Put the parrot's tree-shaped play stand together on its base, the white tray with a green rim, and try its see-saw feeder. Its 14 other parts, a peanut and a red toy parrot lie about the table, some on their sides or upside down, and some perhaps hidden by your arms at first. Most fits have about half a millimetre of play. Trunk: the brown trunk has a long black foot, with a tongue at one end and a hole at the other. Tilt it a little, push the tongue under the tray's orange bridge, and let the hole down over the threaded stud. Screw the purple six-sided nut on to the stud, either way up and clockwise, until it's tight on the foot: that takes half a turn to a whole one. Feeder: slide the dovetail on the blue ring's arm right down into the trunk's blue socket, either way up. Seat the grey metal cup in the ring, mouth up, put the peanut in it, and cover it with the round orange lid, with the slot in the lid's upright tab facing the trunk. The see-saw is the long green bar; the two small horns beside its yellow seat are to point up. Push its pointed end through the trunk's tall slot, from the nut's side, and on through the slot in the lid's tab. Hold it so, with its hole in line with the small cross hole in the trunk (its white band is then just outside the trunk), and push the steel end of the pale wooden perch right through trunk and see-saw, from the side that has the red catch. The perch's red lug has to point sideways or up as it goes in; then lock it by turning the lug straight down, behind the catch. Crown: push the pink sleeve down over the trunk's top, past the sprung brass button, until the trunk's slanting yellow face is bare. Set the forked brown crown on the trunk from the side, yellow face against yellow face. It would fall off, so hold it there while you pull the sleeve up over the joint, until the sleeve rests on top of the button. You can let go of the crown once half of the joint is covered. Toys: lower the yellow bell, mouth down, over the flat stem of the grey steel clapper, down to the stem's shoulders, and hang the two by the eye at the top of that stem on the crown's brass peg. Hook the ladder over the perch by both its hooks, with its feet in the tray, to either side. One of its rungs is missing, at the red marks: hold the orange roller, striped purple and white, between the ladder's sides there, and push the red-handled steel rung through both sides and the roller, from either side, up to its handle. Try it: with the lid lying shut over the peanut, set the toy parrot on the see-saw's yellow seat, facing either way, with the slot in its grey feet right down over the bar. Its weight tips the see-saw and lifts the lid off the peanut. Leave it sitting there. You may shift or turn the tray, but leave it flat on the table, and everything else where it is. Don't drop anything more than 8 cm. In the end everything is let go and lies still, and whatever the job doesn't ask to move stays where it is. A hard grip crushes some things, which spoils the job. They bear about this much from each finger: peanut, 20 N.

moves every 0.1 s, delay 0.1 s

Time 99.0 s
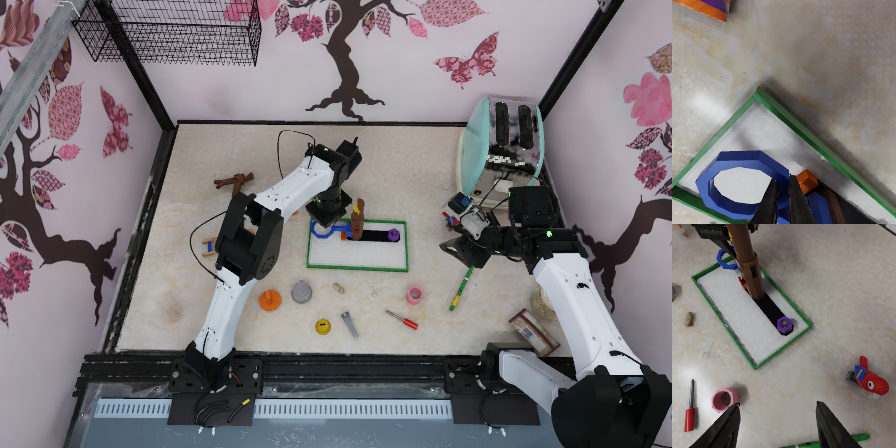C560 R560686351448574543563500577055 L495719377501600500574499567008

L501504500
L501503500
L501503500
L501503500
L501503500
L501503500
L500502500
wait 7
L500501500500501500525
